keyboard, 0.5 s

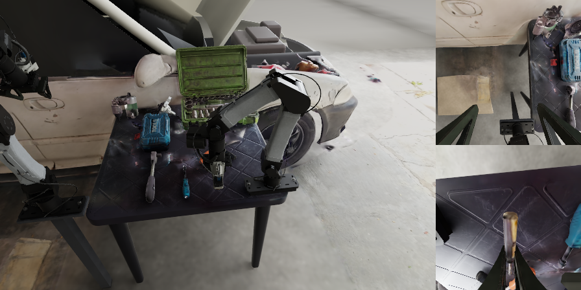R -4 688 645, 0 100 -1, -100 0 -7, 13. L -650 420 782, -5 90 43, 99 0 12, 92. Camera 730, 0 64 77, 100 0 0

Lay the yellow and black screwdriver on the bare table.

R> f15 s1 x13
